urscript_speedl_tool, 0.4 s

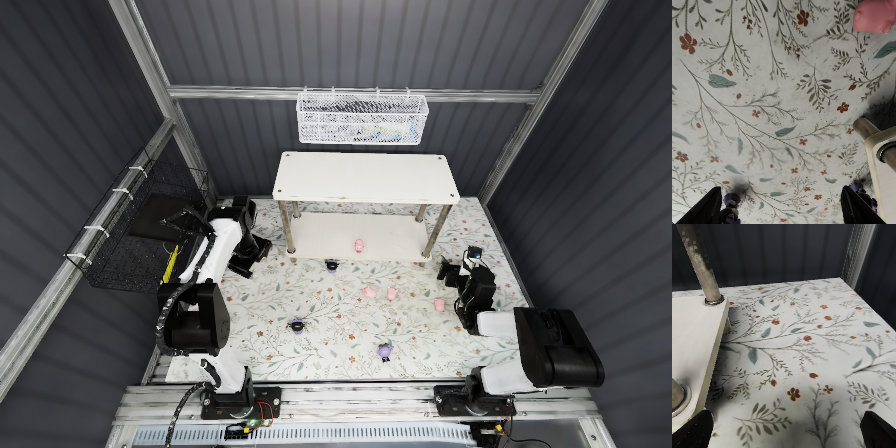R 405 789 493, 14 31 94, 99 0 -15, 94. L -230 745 451, 5 99 9, 43 -10 90, 75. Camera 885, 1 77 64, 100 -1 0

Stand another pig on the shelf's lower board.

speedl(in_tool([0.000, 0.000, 0.000, 0.00, 0.00, 0.00]), a=5) # right
rq_move(0) # right
speedl(in_tool([0.100, 0.070, 0.068, 0.13, -0.02, -0.39]), a=5) # left
rq_move(50) # left
